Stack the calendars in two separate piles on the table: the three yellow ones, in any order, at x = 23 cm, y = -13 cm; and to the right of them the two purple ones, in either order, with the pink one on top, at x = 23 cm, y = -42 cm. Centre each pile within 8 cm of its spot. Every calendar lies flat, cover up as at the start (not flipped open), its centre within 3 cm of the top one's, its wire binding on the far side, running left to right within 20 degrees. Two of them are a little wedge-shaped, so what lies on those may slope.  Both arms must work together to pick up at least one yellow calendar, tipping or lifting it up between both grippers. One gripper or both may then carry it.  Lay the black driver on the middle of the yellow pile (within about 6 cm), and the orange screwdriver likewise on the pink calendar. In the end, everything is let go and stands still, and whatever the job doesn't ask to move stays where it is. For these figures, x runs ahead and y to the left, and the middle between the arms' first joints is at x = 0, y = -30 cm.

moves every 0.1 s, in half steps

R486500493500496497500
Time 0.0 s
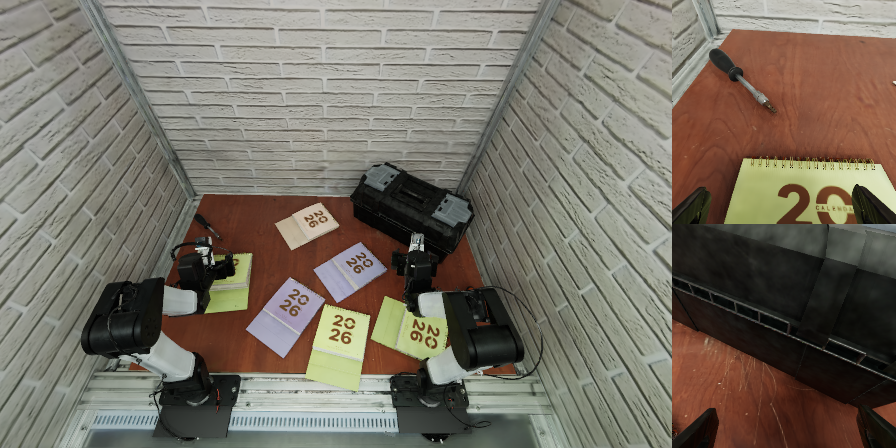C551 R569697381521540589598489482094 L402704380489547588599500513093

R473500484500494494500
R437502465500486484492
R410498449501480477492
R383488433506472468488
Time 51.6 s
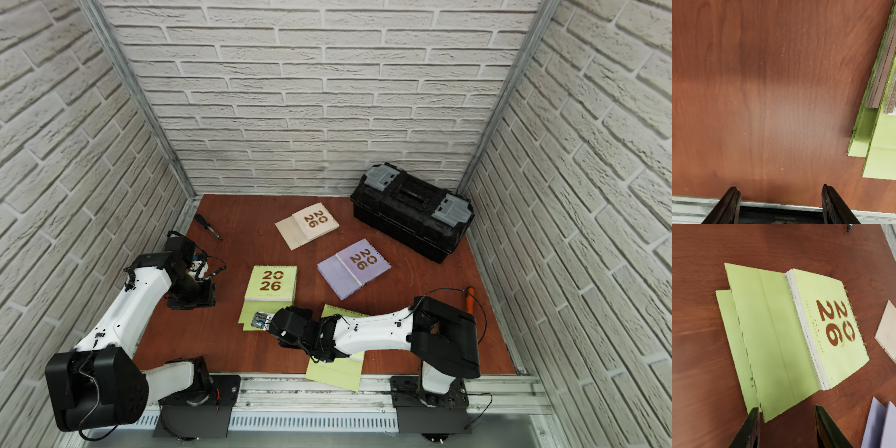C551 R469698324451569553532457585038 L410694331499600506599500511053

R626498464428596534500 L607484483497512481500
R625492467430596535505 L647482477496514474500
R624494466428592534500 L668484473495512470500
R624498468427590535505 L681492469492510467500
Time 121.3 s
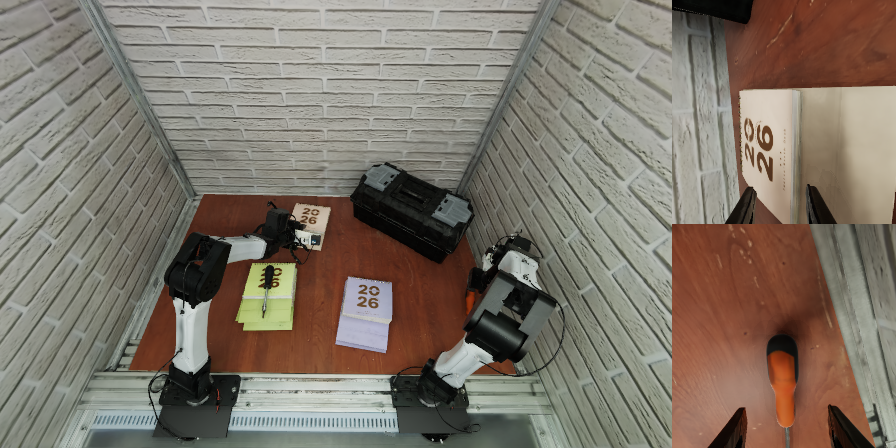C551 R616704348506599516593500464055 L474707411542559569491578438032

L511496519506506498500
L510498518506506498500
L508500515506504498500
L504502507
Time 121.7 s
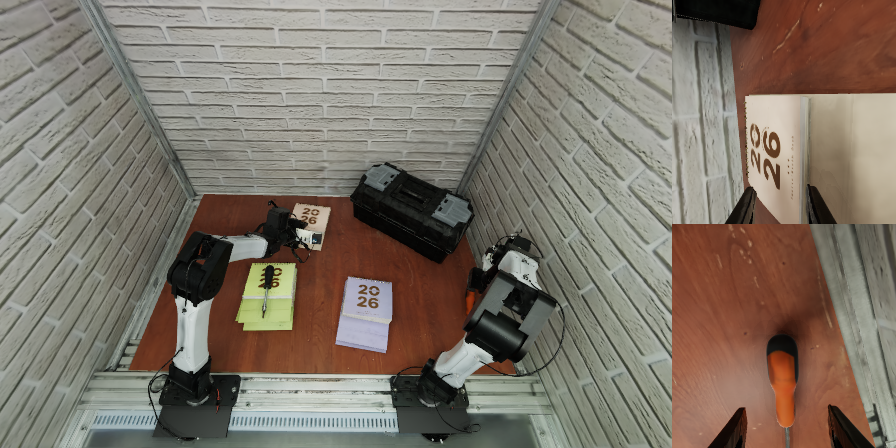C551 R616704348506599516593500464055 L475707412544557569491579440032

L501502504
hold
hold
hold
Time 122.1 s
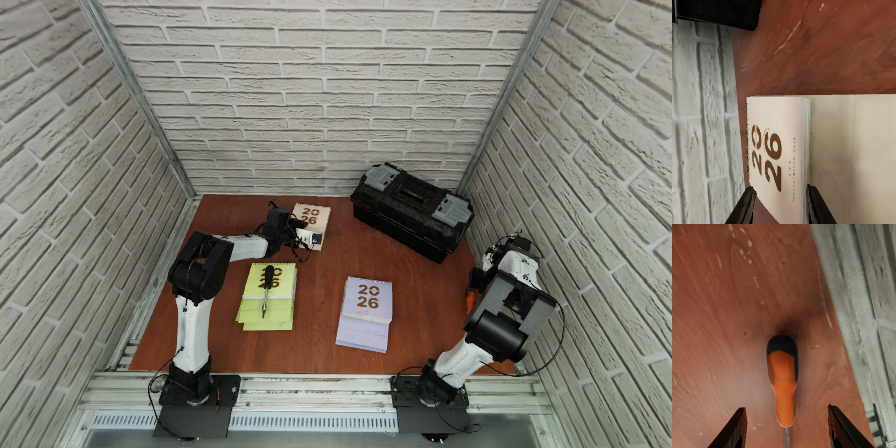C551 R616704348506599516593500464055 L475707413545556569491580441032

hold
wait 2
L495516504497500500500
L495530507
L495550512
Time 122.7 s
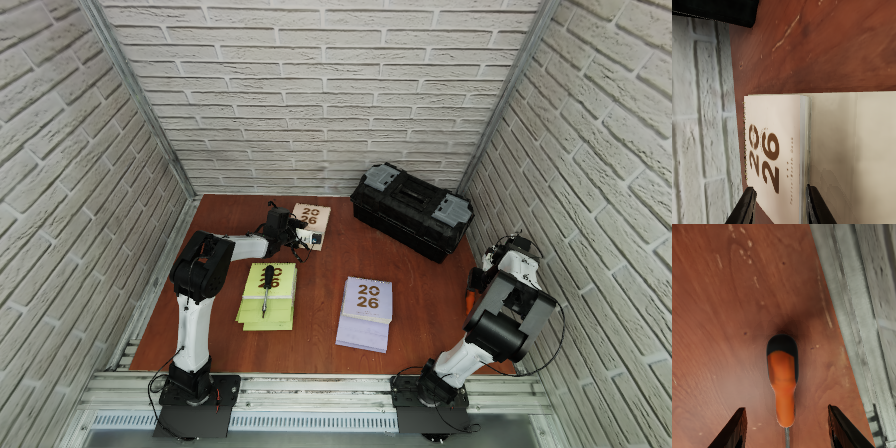C551 R616704348506599516593500464055 L475710414545557569491580440032

L498564515498502501500
L502552517
L503534519
L499526508
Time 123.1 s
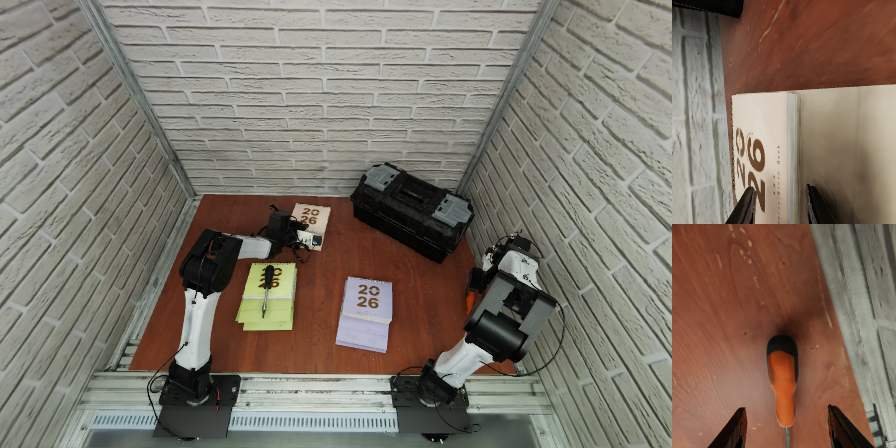C551 R616704348506599516593500464055 L475715418546555570491581442032

L496526498
L493526492494500502500
L495524491493500504500
L495524491493500504500
L495524491493500504500
L495522497493500504500
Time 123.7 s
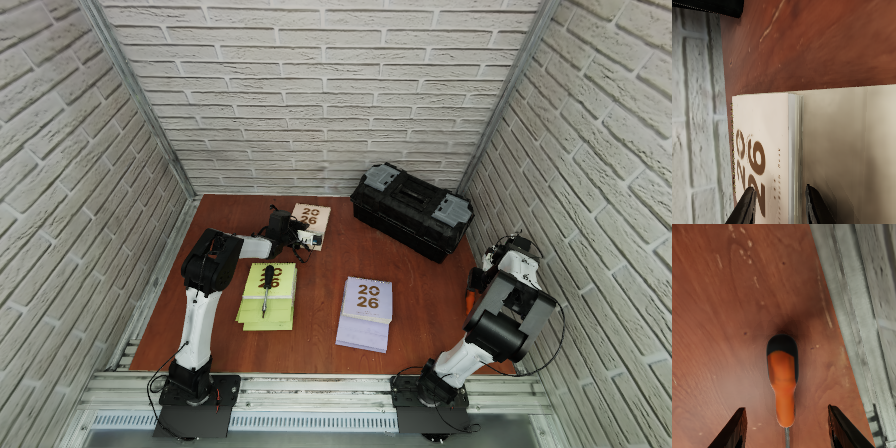C551 R616704348506599516593500464055 L476715418546554570491581443032

L495522504494500502500
L498520510494500502500
L498522513493498504500
L498522513490498504500
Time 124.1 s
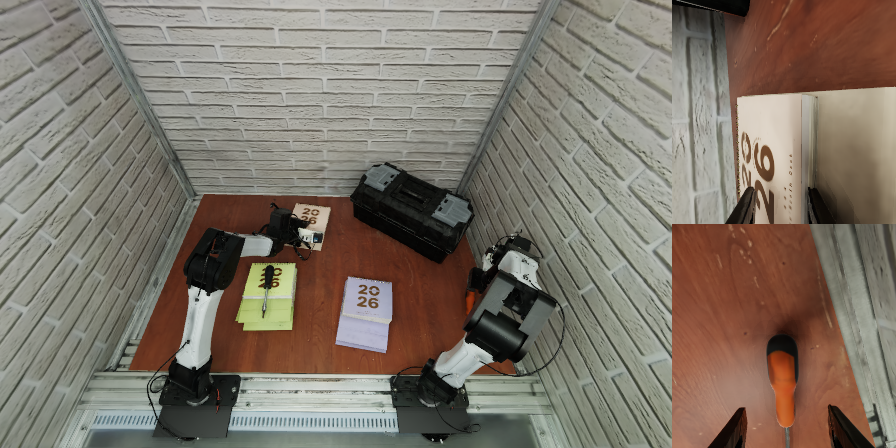C551 R616704348506599516593500464055 L476715422547553570491582444032

L498524513490498504500
L494520511490498504500
L494518508491498505500
L493506504491498505500
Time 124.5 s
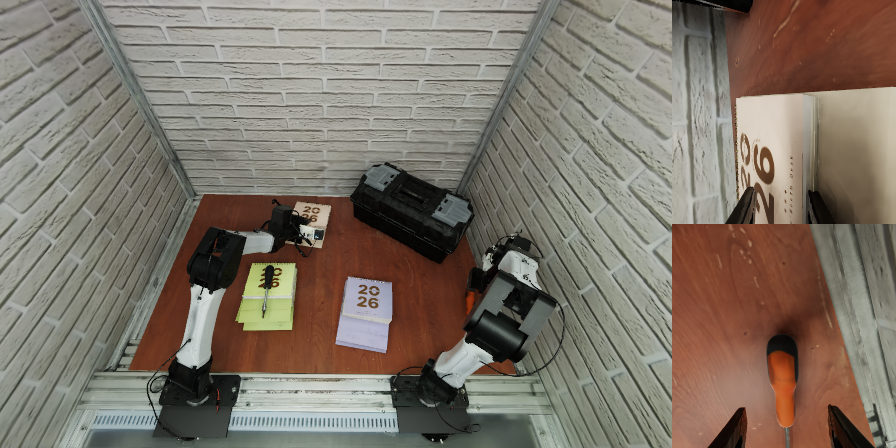C551 R616704348506599516593500464055 L477715424547554569491581442032

L491496502493498504500
L491484502494498502500
L493472504
L494458508
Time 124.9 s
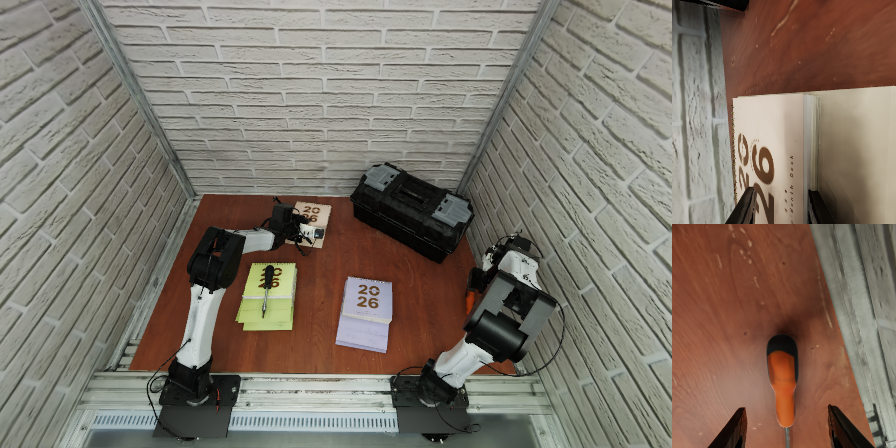C551 R616704348506599516593500464055 L477715424547557567490579440032

L495446512
L495426528501498502492
L496408541506498500492
L498402547509498498471
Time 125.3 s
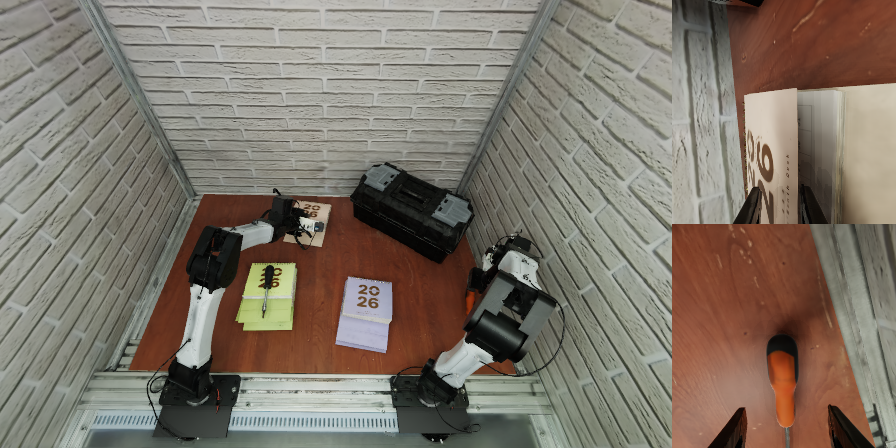C551 R616704348506599516593500464055 L477708429546558567490579439017

L499418538506498498476
L499456514498500501491
L496502490487500503500
L500492484490500501500
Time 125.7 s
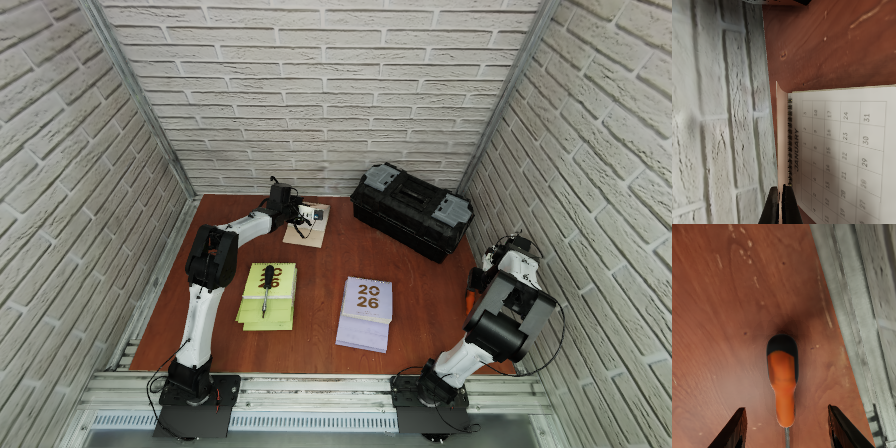C551 R616704348506599516593500464055 L476700433546555570490581442002

L500472484494500500500
L500434476
L499396466
L499344450
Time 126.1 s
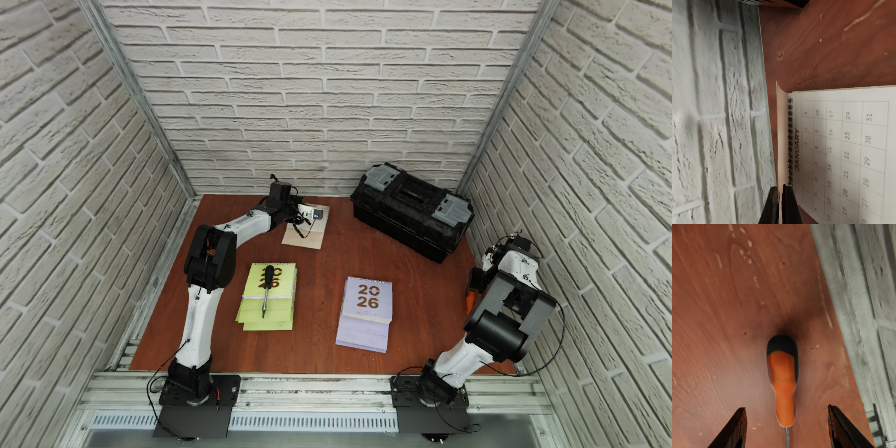C551 R616704348506599516593500464055 L476699432545558568490579440002

L501300443
L503262439509500495499
L504246432513500494499
L507260411513500494499
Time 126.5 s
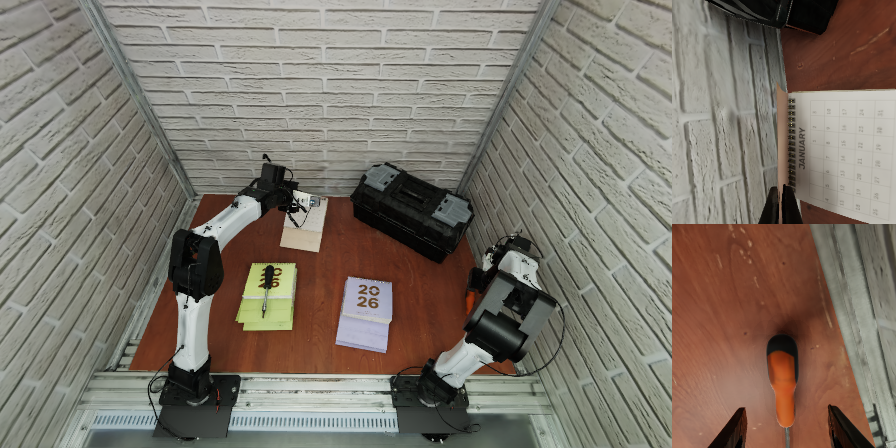C551 R616704348506599516593500464055 L475673424545561565489577437002

L508280397510498496499
L514318389507498496499
L520342387507496496499
L517376408507496496499
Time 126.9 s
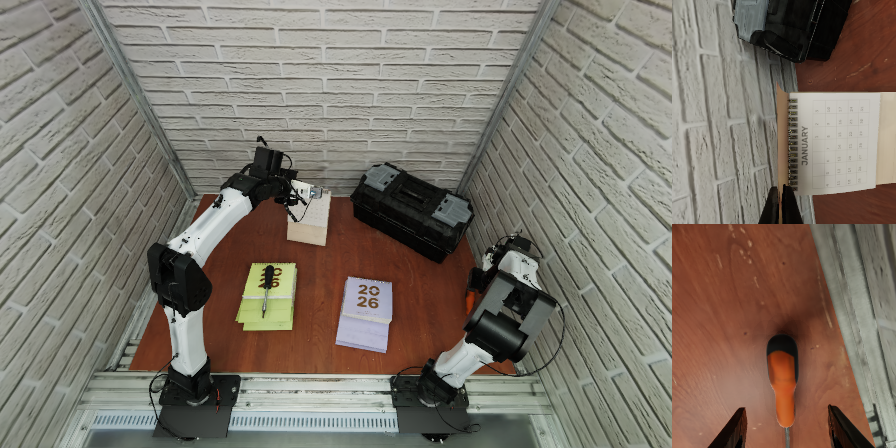C551 R616704348506599516593500464055 L478652409546561565487576437002

L512398428509496495499
L501416456510494494499
L496426474512494492499
L493430483513494494499
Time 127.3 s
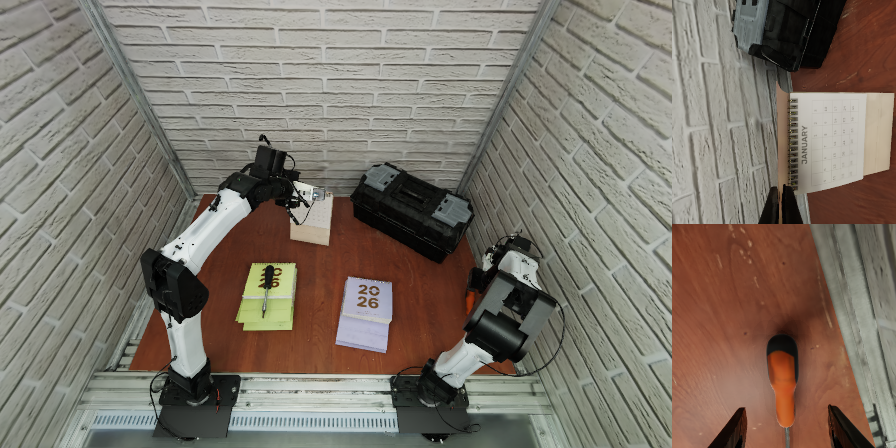C551 R616704348506599516593500464055 L480649405545563564487575435002

L495428483515496492499
L495428483515496492499
L495428483515496492499
L495430486516498494499
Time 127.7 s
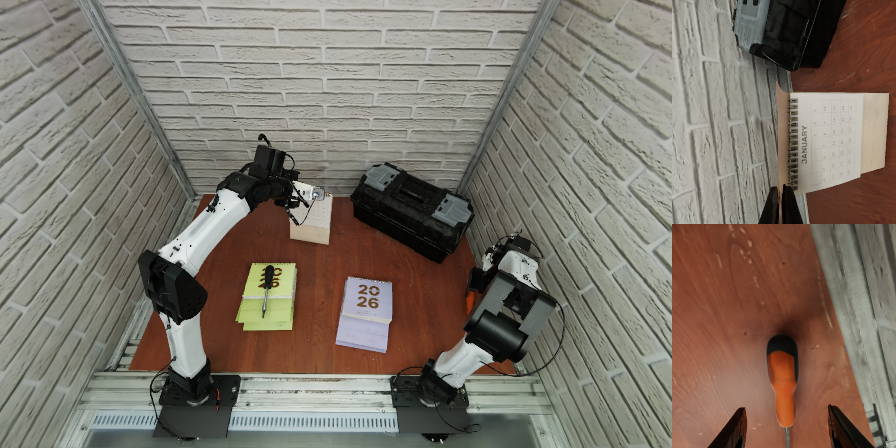C551 R616704348506599516593500464055 L479647403544563564488575435002

L498438491515498492499
L500456500513498494499
L504478505507500496499
L507494508
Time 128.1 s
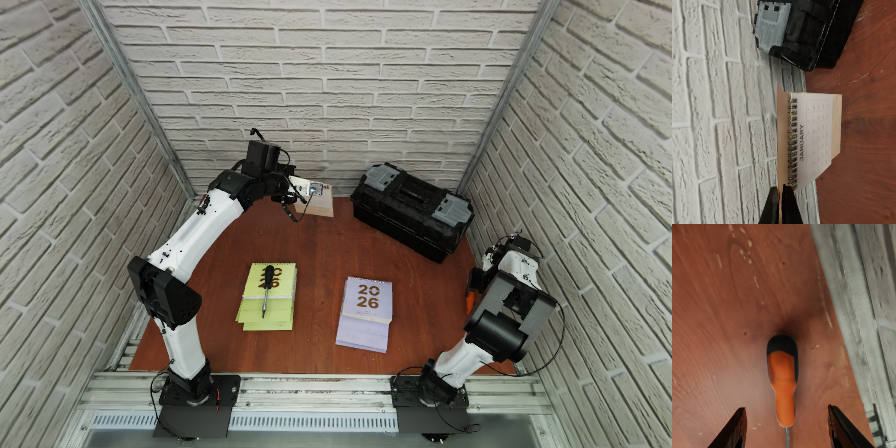C551 R616704348506599516593500464055 L479640402545558568490579439002

L505504506
L505506506
L505510506
L505510506
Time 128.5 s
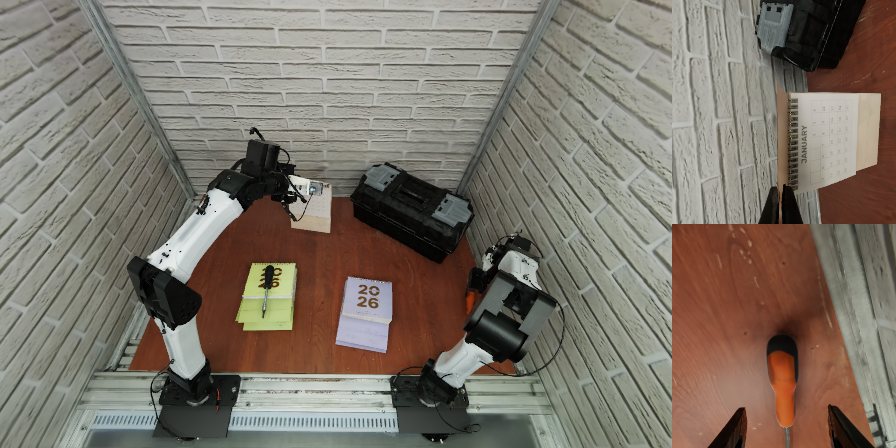C551 R616704348506599516593500464055 L479639402545557569490579440002

L505510506
L505510506
L504510505
L504512502
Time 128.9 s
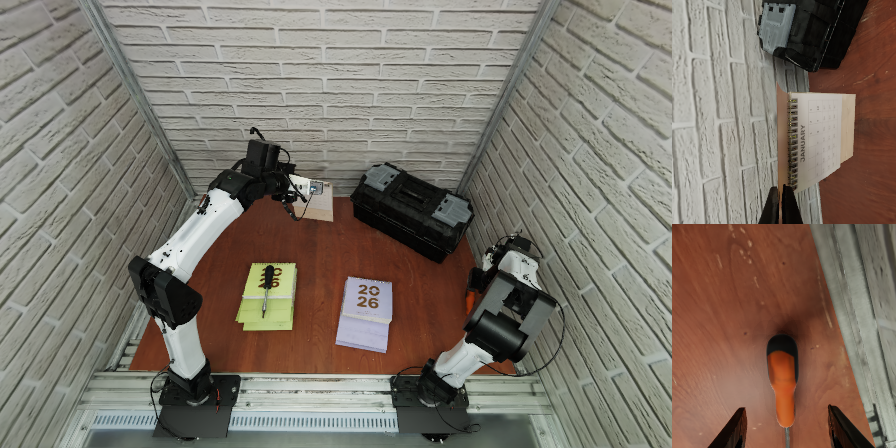C551 R616704348506599516593500464055 L479639402545557569490580440002

L503510500
L502506499
hold
hold
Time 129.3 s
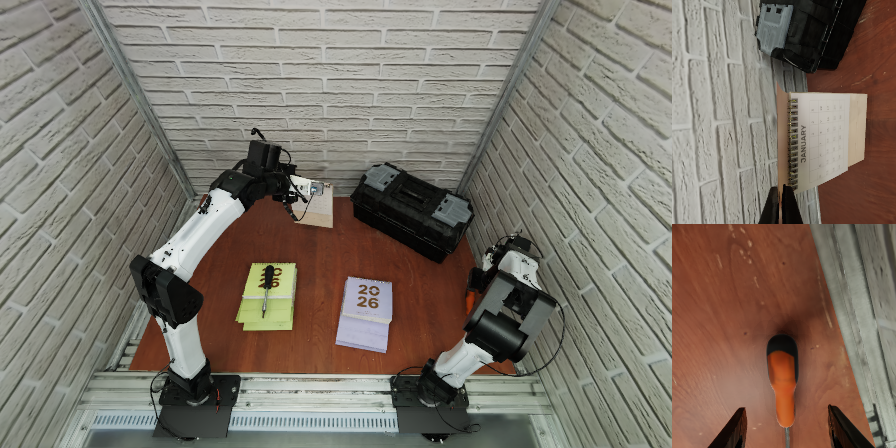C551 R616704348506599516593500464055 L479640403545557568490579440002

hold
hold
hold
hold
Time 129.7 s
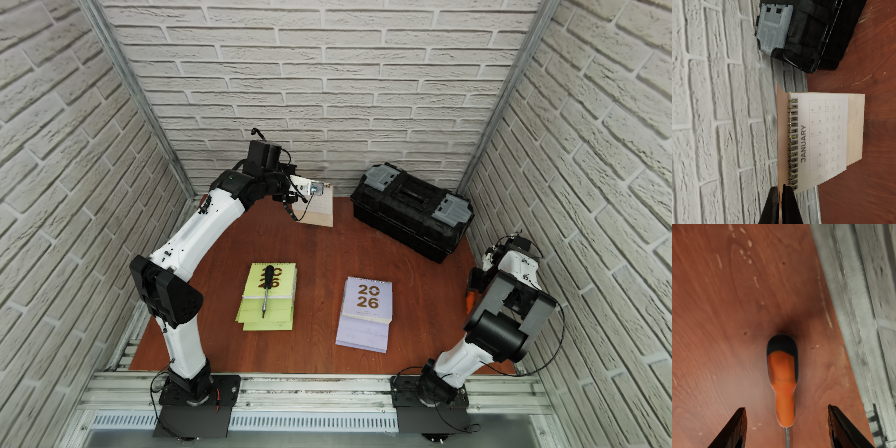C551 R616704348506599516593500464055 L479640403546557568490579440002

hold
hold
hold
hold
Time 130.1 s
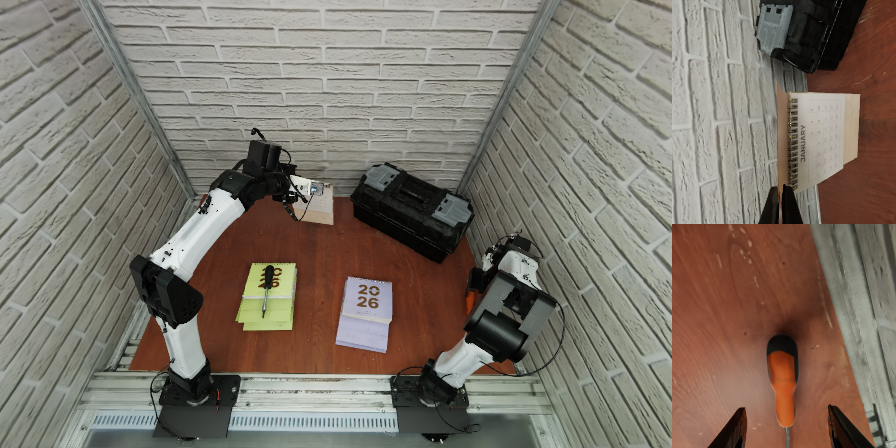C551 R616704348506599516593500464055 L479640403546557568490579440002

hold
hold
hold
hold
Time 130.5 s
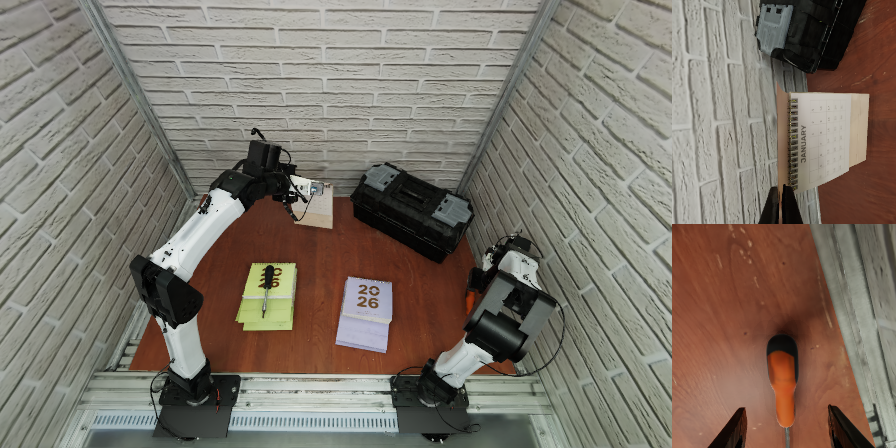C551 R616704348506599516593500464055 L479640403546557568490579440002

hold
hold
hold
hold
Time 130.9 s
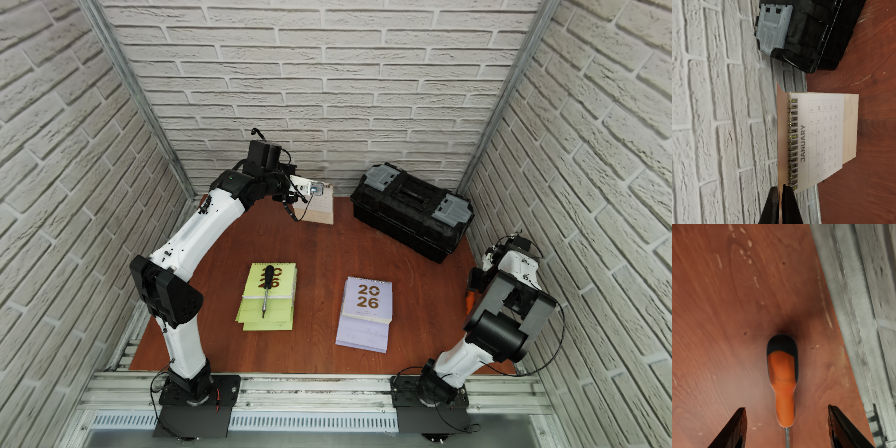C551 R616704348506599516593500464055 L479640402546557568490579440002

hold
hold
R495510497500498500500 L504498486
R492520494500494500500 L509496474
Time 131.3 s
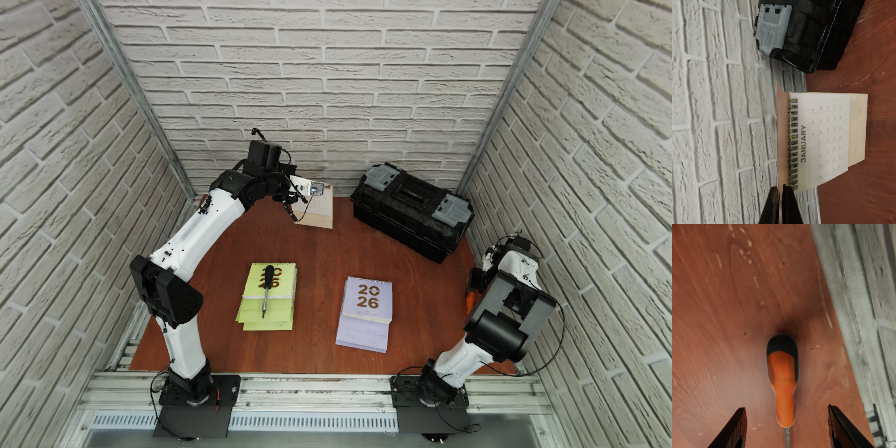C551 R615704348505599516593501464055 L480641402546558568489579440002

R491538492500492500500 L524488436
R493548492500490500500 L530478404
R496550498502492499500 L537456366505496496499
R500550503503492500500 L538438349508492493499
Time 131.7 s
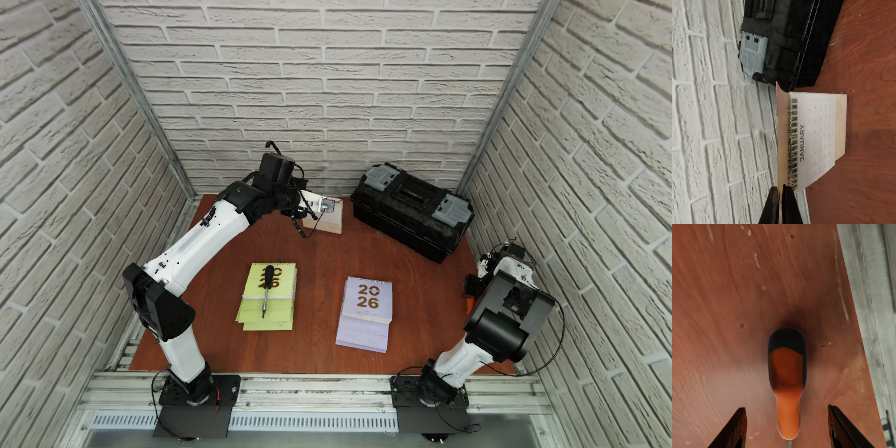C551 R614710346505599515594500467055 L488641386548560564484577439002

R501548507503494500500 L534442342506488492499
R501546507 L531456348505486493499
R500536506501496502491 L528480353500482497499
R500528506501496502491 L523496360497480500499
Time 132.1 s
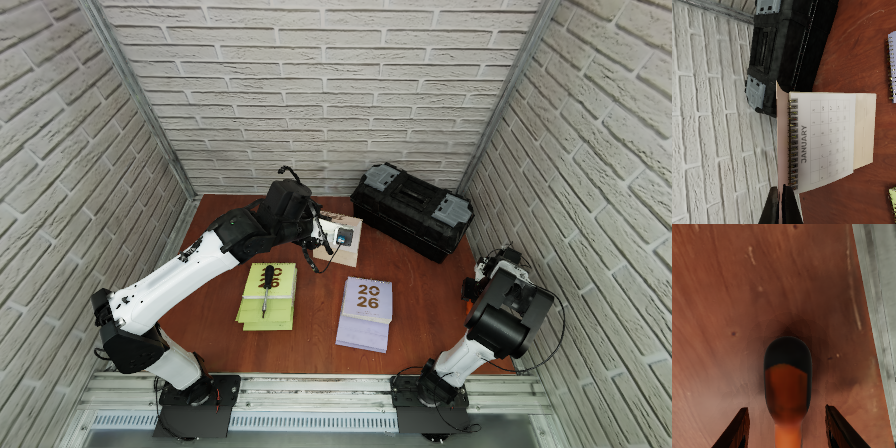C551 R614715346505599516595500468052 L499633361553557564485580442002

R498522504500496503460 L522502364498478501499
R497520503500496503460 L519502367498476501499
R494518500498498504470 L514500368500474500499
R494518500497498503478 L514494371502474499499
